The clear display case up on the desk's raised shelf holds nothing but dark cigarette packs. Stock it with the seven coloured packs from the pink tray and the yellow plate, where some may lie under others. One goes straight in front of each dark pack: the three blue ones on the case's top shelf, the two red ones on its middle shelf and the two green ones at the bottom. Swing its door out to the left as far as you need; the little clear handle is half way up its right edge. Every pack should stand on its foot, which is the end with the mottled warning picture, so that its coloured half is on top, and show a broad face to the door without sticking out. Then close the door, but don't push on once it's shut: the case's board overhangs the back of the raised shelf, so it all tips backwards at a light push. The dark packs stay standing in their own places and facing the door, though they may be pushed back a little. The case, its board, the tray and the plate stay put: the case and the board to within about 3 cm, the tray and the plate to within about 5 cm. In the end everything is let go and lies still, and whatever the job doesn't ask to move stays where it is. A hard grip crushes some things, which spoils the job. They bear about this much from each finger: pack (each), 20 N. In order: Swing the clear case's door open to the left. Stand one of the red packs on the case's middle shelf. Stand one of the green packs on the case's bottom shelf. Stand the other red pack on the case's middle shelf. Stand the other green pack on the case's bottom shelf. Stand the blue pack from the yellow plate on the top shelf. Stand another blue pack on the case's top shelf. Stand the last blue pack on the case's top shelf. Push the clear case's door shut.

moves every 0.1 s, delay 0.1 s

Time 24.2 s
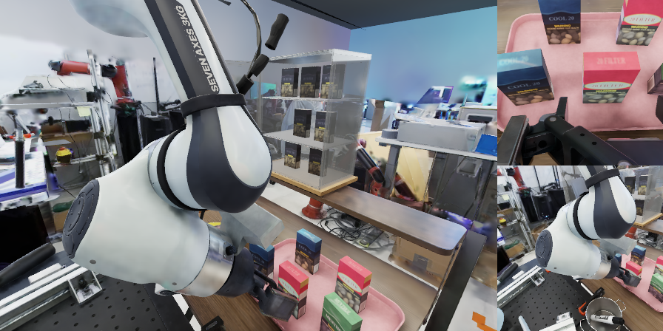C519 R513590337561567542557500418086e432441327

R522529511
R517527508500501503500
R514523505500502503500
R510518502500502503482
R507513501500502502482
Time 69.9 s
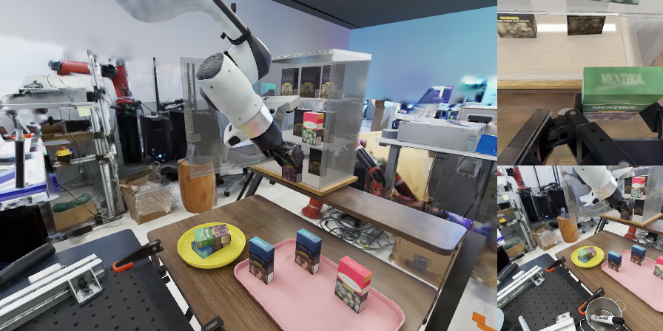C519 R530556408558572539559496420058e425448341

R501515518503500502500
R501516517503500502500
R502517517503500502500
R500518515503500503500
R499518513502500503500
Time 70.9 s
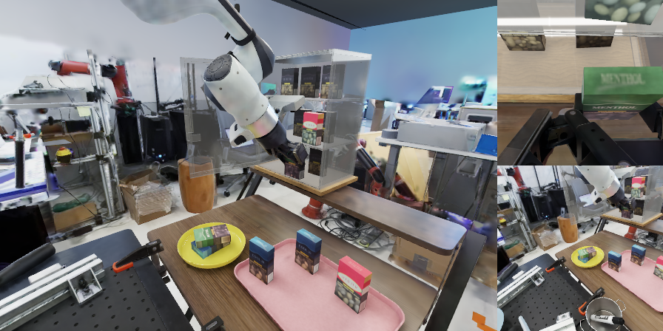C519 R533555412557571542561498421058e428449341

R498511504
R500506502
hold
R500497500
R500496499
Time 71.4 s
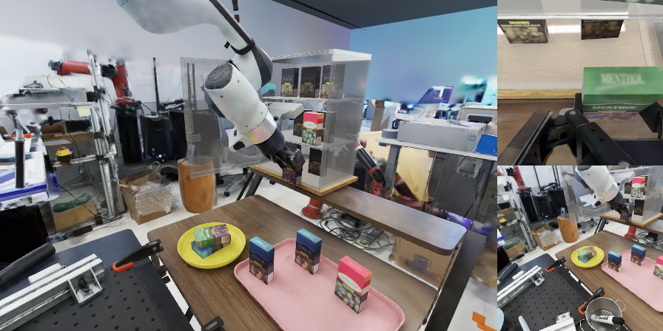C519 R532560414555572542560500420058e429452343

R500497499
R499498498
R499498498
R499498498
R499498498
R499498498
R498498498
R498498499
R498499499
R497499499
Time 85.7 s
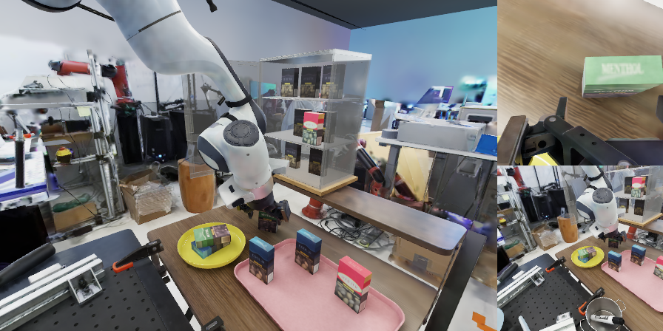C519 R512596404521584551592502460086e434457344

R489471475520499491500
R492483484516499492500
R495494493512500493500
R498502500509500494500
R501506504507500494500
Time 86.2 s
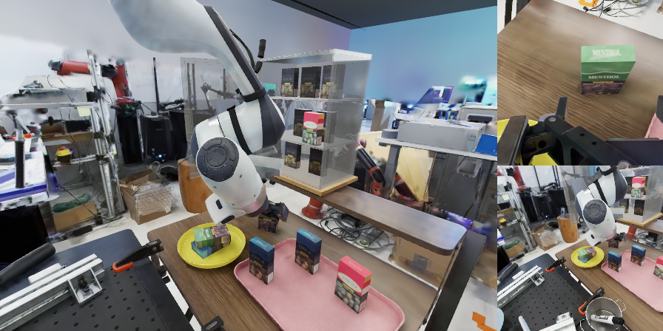C519 R509588398527567569592502461086e435448335

R503508503505500495500
R506508501503500497500
R507509498
R507509497
R507509497
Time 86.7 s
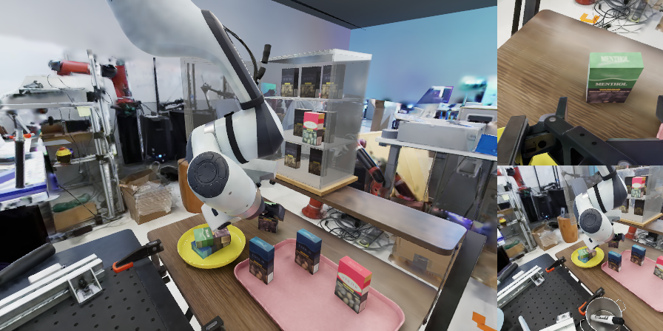C519 R508588399529562573592501462086e435448335

R506509497
R506509497
R506509497
R505507499
R504504502
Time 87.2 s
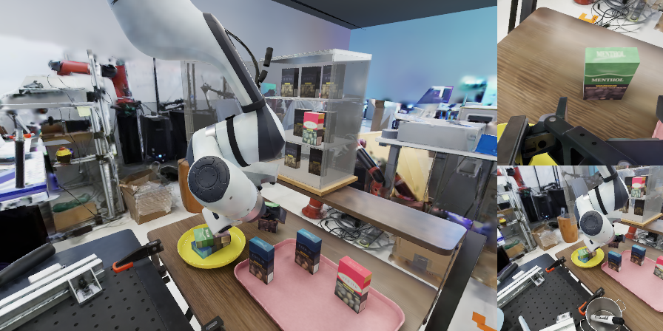C519 R509589398530562573592501461086e436449335

R503501503
R502500503
R500499502
hold
hold
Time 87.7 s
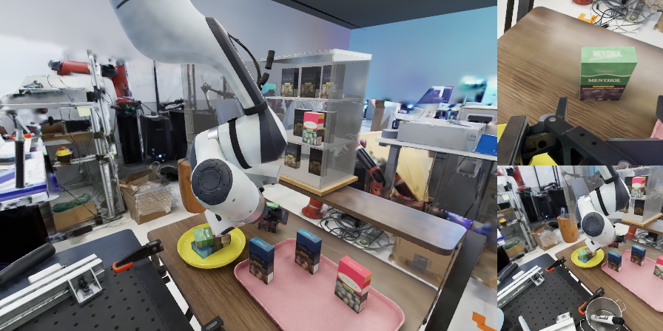C519 R510590399530561573592500461086e436450336

hold
hold
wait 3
R505508510
R510516522
R512520528
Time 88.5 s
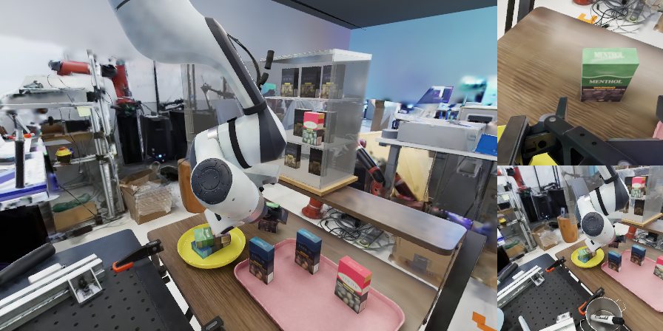C519 R510590400530561573592500462086e436451337

R512523528
R511524525
R509520519
R508515514
R506509509500501501481
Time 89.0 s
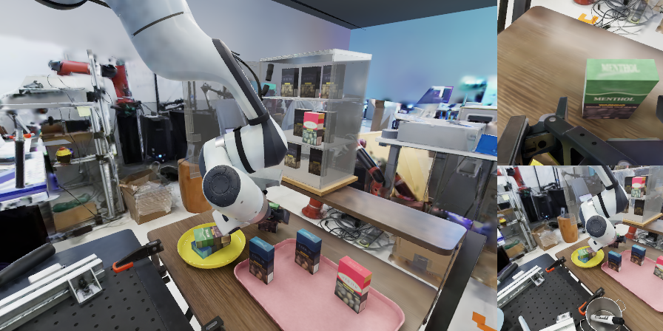C519 R513596408530561573593499462086e438458342

R504505506500501501481
R503503504500501501484
R501502504500501501494
R501502503
R500502503
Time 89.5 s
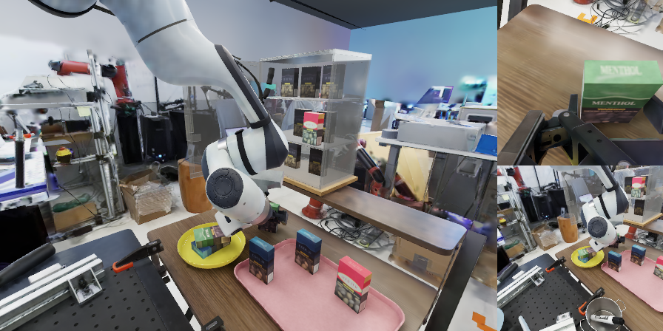C519 R514598409531562573593499462067e439460343

R500502503
R501501502
hold
hold
hold
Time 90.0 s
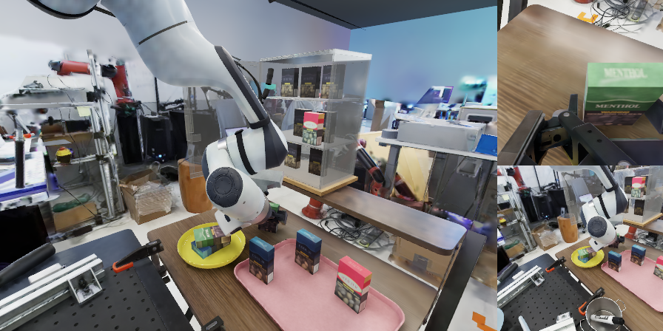C519 R514598410530562572592499462067e439460343

R501500499500500501490
R501500499500500501490
R500500499500499500492
hold
hold
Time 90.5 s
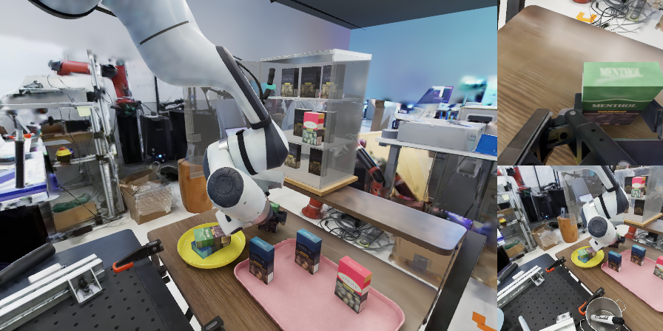C519 R515598410531562572592500461058e439460343

hold
hold
hold
hold
hold
R499493500
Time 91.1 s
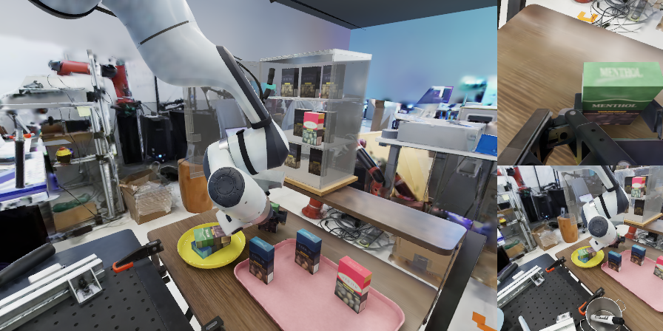C519 R514598410530562572592500462058e439460343

R499486500
R496467494
R494448489
R494451488
R493461489
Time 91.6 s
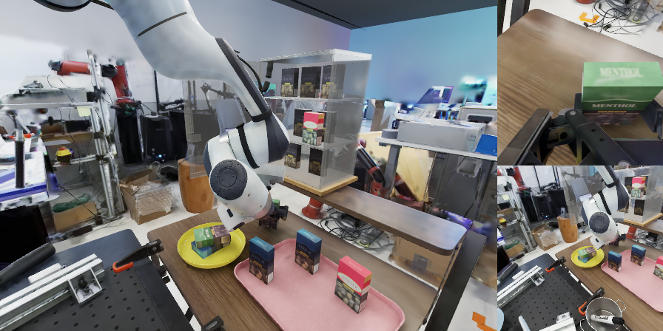C519 R515595410529562572593499463058e439458342

R491476491
R491488492
R491494493
R493495495
R495493496
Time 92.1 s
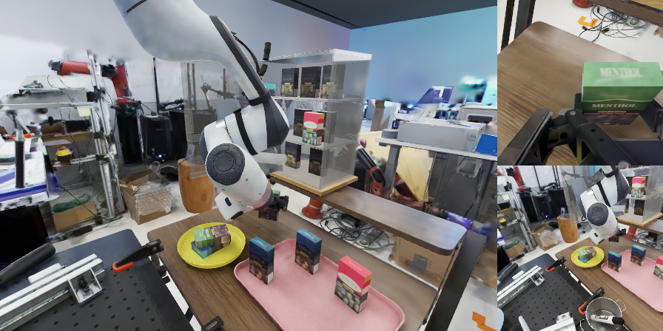C519 R514587408530562572593499463058e436452338

R497493498
R498494499
R499497500
hold
hold
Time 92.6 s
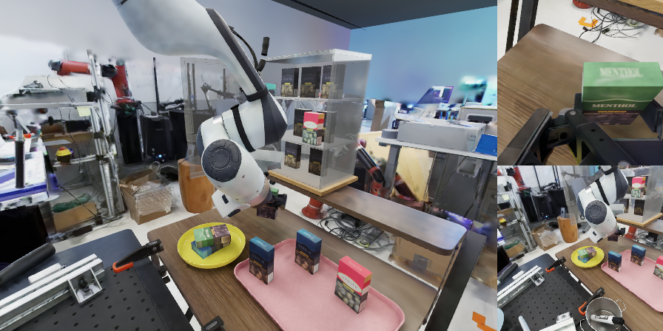C519 R513585407530562573592500462058e435450336

R501503501
R501502501
R501502501
R501502501
R501502501
R501502501
R501502501
R509489503495505504500
R517475506491510509500
R520463512488516508500
R520454517488520506500
R512456517489523502500
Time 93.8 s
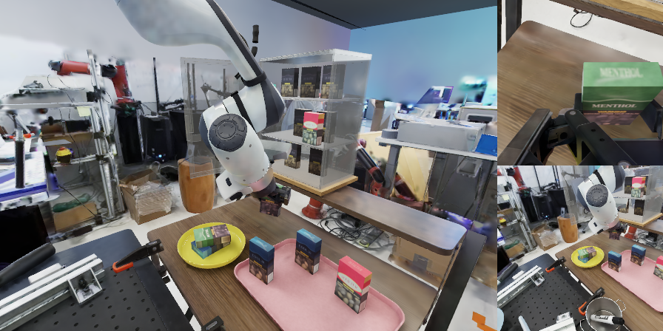C519 R517580407532572562588502452058e434449336

R505463515490524500500
R501469511492524497500
R500473509494525495500
R508478504500521493500
R512486503503514493500
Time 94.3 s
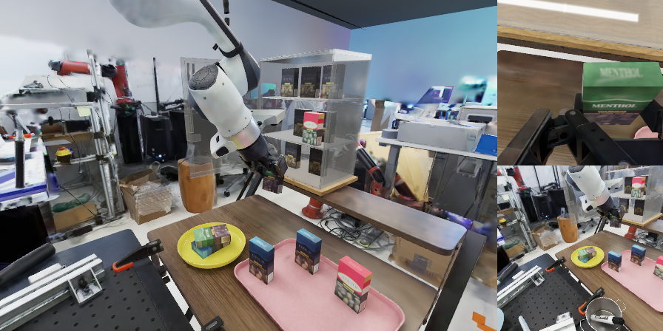C519 R518564411549577541570494429058e425447340

R520487500508511491500
R526492503510507492500
R528495505510503493500
R525499507508501495500
R522501507507500496500
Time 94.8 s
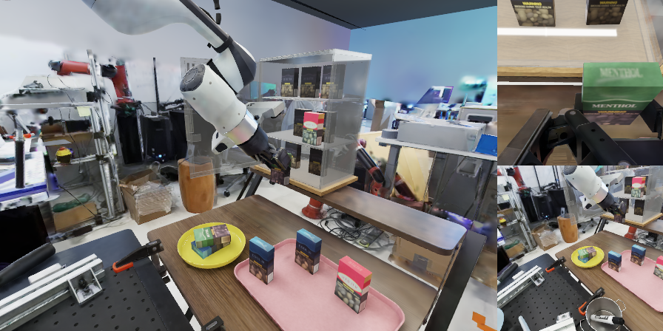C519 R523559411560570540560494420058e414450348

R518500509507499496500e494513512
R516498511506499496500e493513512
R513498512506499497500
R511498512505499497500
R512498511505499497500
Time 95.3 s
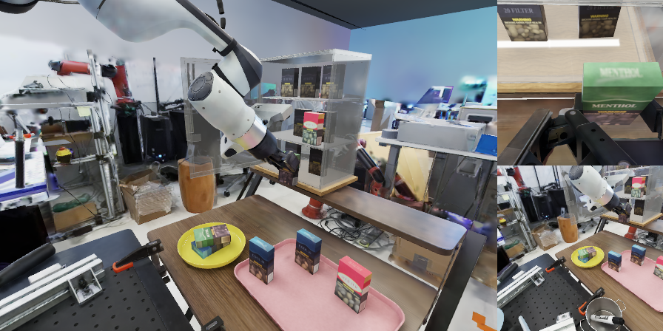C519 R529559411562566544560497420058e413453351

R512497510505499497500
R509497509504500497500
R507497509503500498500e494509508
R505497509503499498500
R504498509502499498500
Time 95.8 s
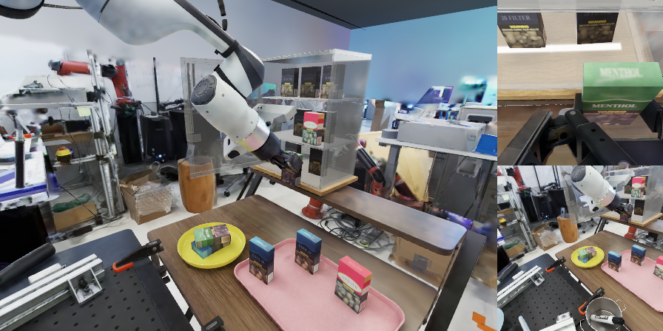C519 R531559412562564546559499420058e413455352

R504498509
R503499506
R503499504
R502500502
hold
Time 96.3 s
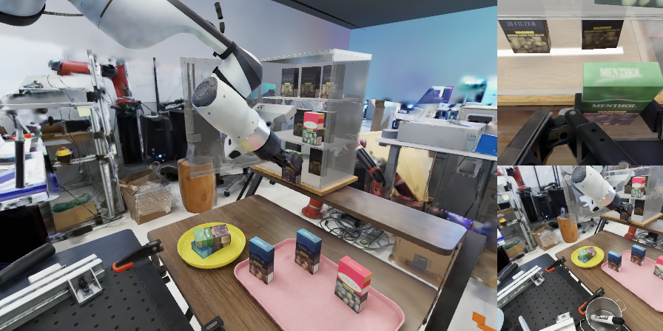C519 R532559414563562547560499420058e412456353

hold
hold
hold
R509500506
R518501513
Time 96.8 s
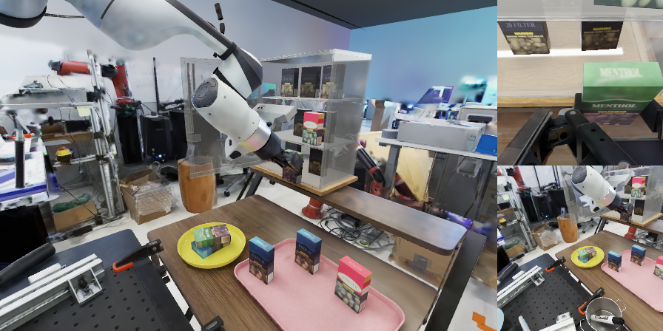C519 R532559415563562547560500420058e412457354

R527503518
R531506518
R527507512
R525506511
R521504510
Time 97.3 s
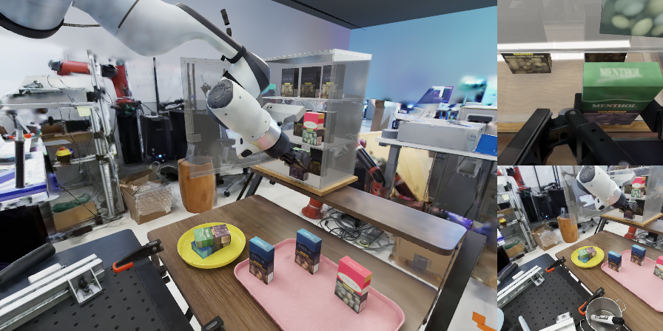C519 R539559421562561549561501421058e418461355

R518502510
R516500509
R515500507
R514500505
R513500504
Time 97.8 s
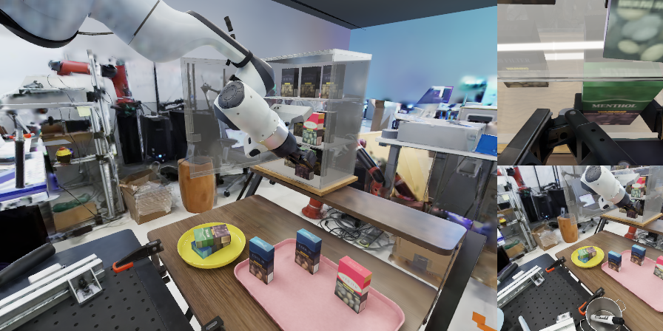C519 R544560425562561549561501421058e423465355

R509502503
R506504502
R504504501
R503503500
R503502499
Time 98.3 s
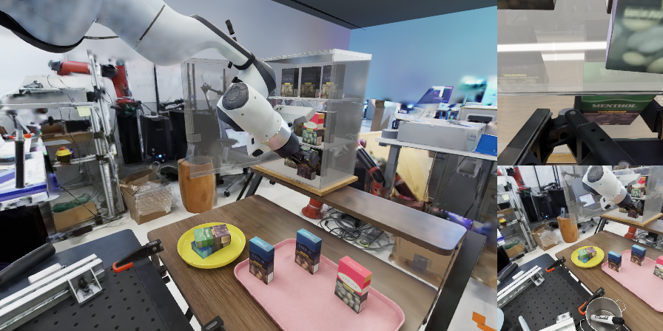C519 R546561426562561548561501421058e425467355

R502502498
R502502498
R502502498
R502502498
R502502498
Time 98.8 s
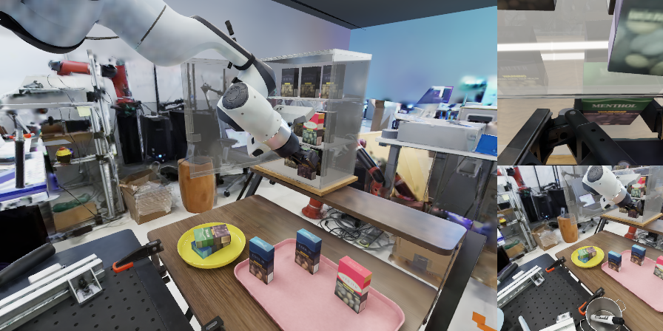C519 R546561426563562548560500420058e426468355

R501502498
R500502498
R499502498
R499502499
R499502499
R499502499
R499502499
R499502499
R499502499
R499502499500500500509
R499502499500500500509
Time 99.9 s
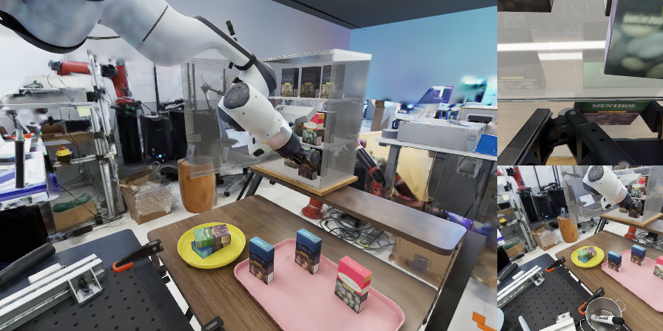C519 R547561426563562547560500420058e427468355

R499501499500500500508
R499497501
R500492502
R500490503
R500490503
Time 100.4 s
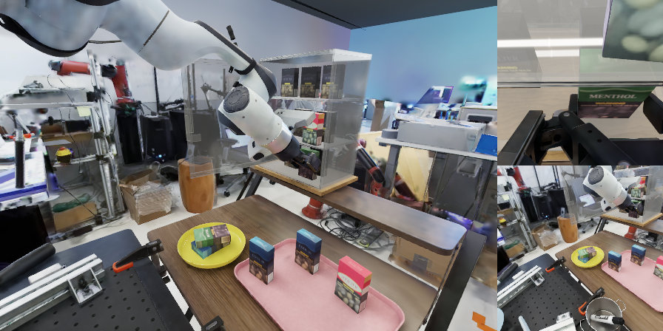C519 R547563425563563546560499420067e427469356

R499491504
R498493503
R498496502
hold
hold
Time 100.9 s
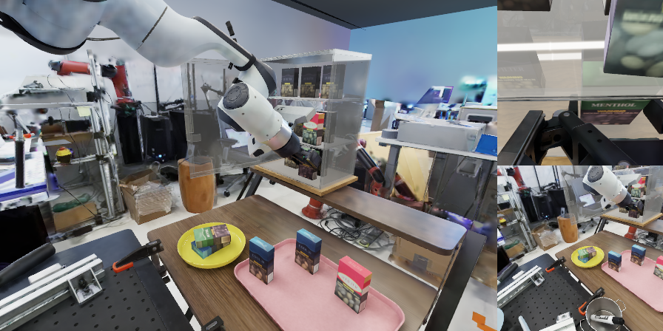C519 R547561426563562547560500420067e426468355

R499502499
R499502499
R499502499
R499502499
hold
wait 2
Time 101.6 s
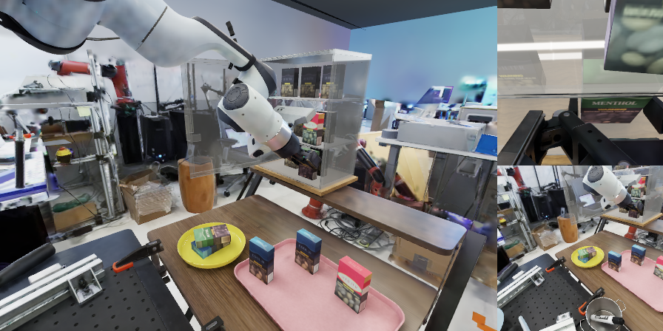C519 R547561426563562547560500420067e426468355

hold
hold
R490493495
R480487490
R470481483
R463476478
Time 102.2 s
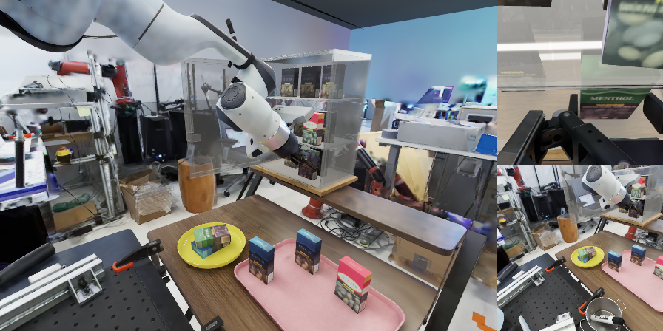C519 R545560424563561547560499420067e424466355

R463476477
R466482468499501503500
R471488461497502505500
R474492455495503507500
R482494465496502505500
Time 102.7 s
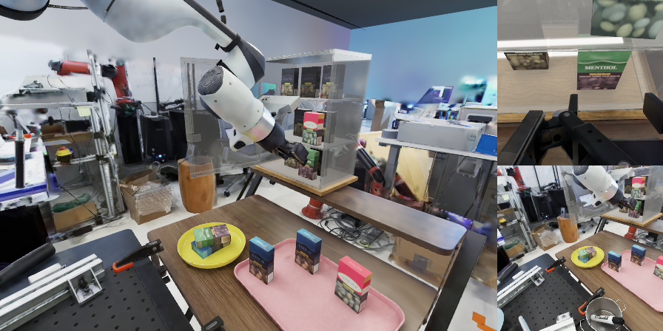C519 R534554414563563545558499419067e415454351

R489498465496501506519
R496503463496500506519
R502509457495501507517
R504506465497502506507
R507506465499501505500
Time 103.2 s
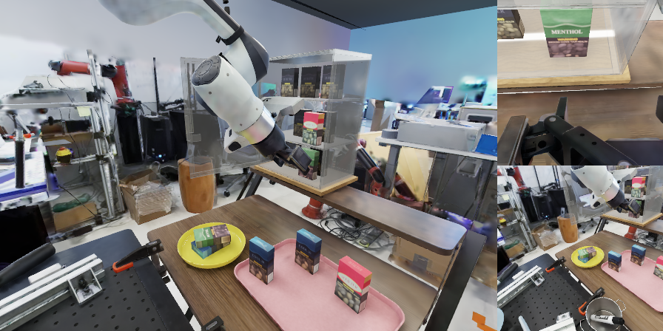C519 R532556400559570540557498418086e417447343

R507507465500500505500
R508510462500498505500
R507508470501498505500
R507508469502498504500
R507509468503498504500
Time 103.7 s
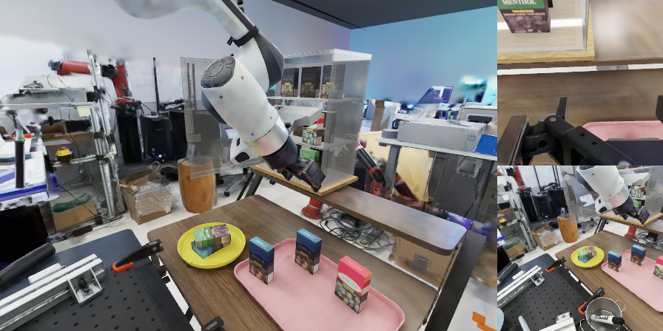C519 R535561385555573539558500418086e423444338

R507511463502497503500
R507507469501497502500
R507507466
R507508465502498500500
R506511460502498500500
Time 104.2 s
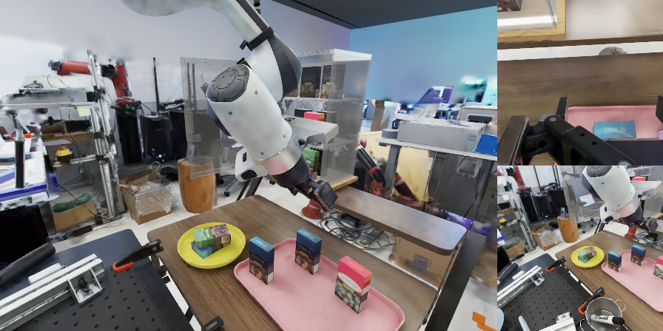C519 R536567373552574542559504419086e426442334

R506508467
R506509465502499498500
R506510465502500497500
R506513460502501497500
R506510467501501497500e512501491
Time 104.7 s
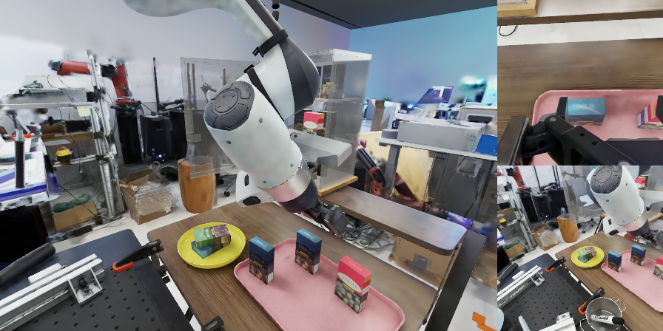C519 R537572360552573545561506421086e429442332

R507514466500502496500e514504494
R507517465500503495500
R506520463500503495500
R507519467499503496500
R510521473499503496500
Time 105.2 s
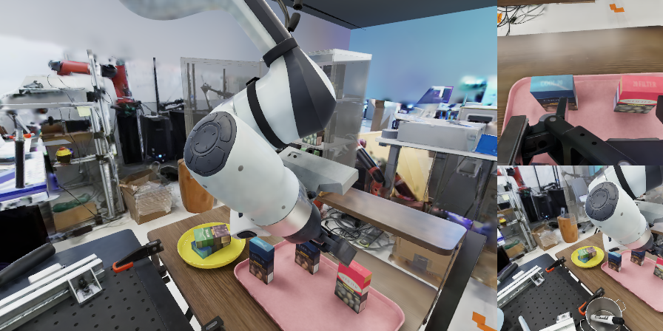C519 R536577347556569545558505419086e432442330

R513522481498503497500
R515523485498503497500
R515522487497503497500
R515520488497502498500
R516518490497502498500
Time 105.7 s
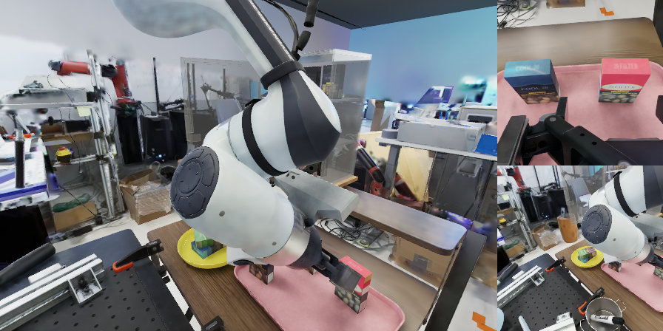C519 R537583341560567543556503417086e435446332

R517515491498502498500
R517514491498502498500
R517514491498502498500
R517514491498502498500
R516511493
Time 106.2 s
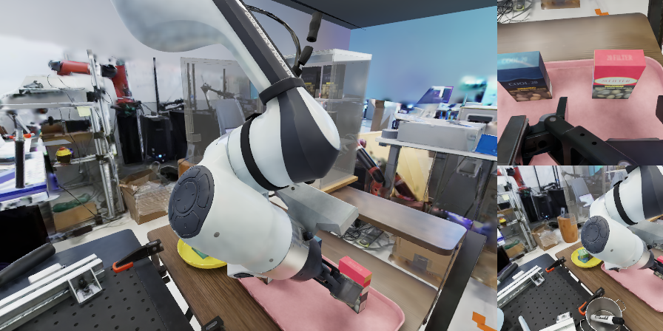C519 R538586339563566542554502416086e437449334

R515509494
R514507496
R513506496
R513506496
R512506496
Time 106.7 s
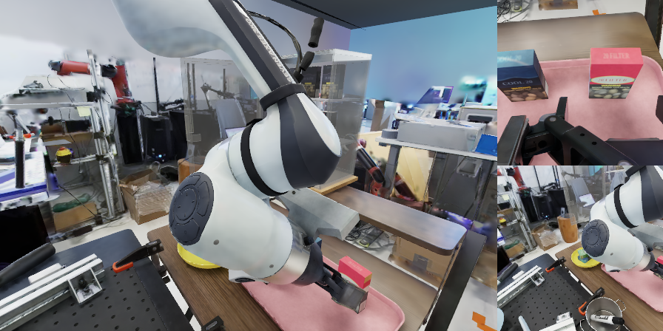C519 R539587339563565541554501416086e438451335

R511506496
R507506498
R503505499
R500503501
R499501502
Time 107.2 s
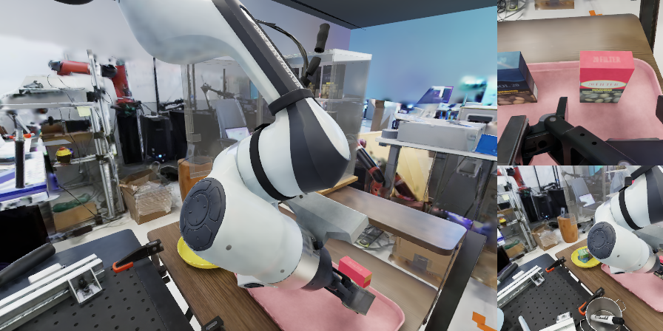C519 R542589337564565540554499416086e439453336

R498499502
R499498500
R499498499
R499498499
R499498500
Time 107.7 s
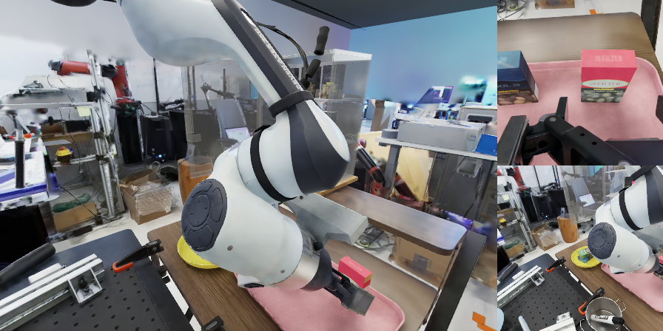C519 R542589338564566540553500415086e439453337

R499498501
R499498501
R499498501
R509507507
R519516513500502500500
R522520513
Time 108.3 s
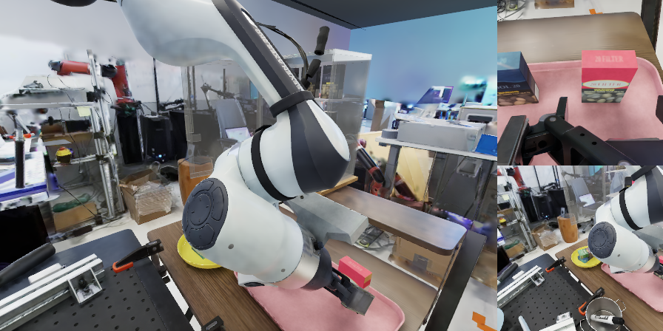C519 R543589339564566540553500415086e440454337

R522525511
R521528508
R517526505
R514522503
R510517501499500500482
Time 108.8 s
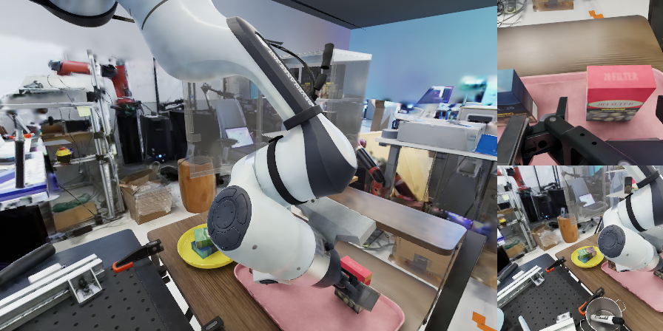C519 R549594344564565540552501414086e443460339

R506512499499500500482
R504509498499500500484
R503507498499500500494
R502507499
R502507499
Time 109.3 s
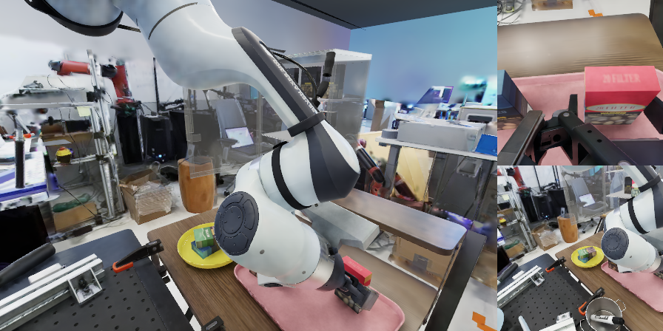C519 R550596344564566539552501414067e444462340

R501507499
R501506499
R501503500
hold
hold
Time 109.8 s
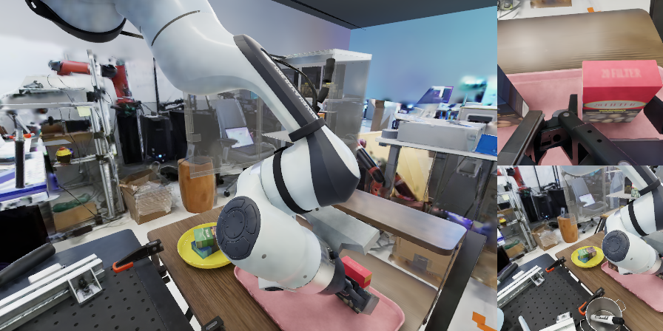C519 R551598343564566539552500414067e445464341

R500498501500500500490
R499498500500500500490
R499498500500500500492
hold
hold
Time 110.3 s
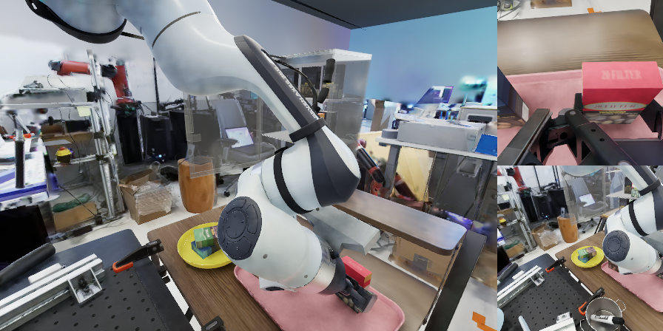C519 R551598344564566539552500414058e445464341

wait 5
R499492500
R499485500
R493466497
R488450495
R486456496
R486468499
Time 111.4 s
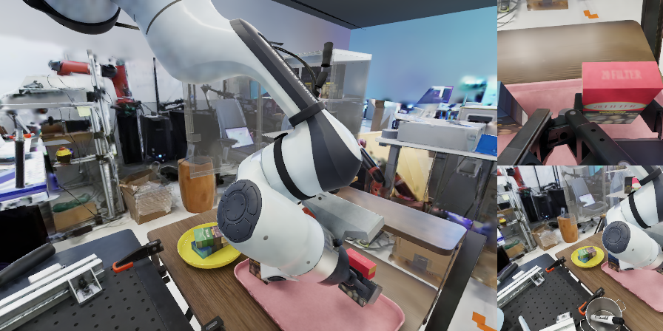C519 R552591342565566537551498414058e442460340

R487483500
R489494500
R492499500
R497500501
R500500503
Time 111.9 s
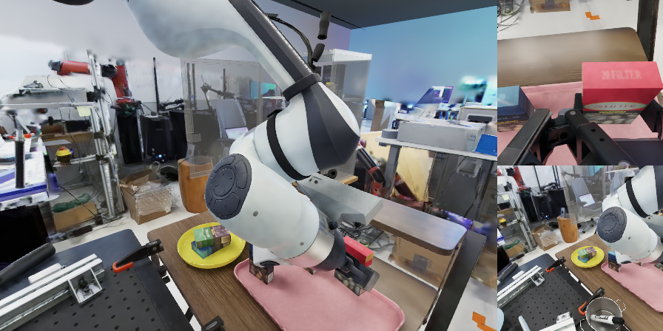C519 R548585341564566538551500414058e439453336

R502500503
R502500503
R503500502
R503500501
R503500501
